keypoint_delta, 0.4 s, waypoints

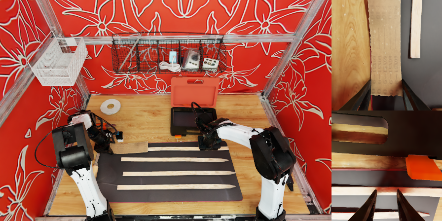R 198 855 474, 1 98 18, 100 -2 1, 38. L -286 855 476, 39 92 0, 4 -2 -100, 58. Camera 875, -1 76 65, 100 1 0

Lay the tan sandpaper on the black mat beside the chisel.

R501510496506499501497499500 L474483491496499508500501477
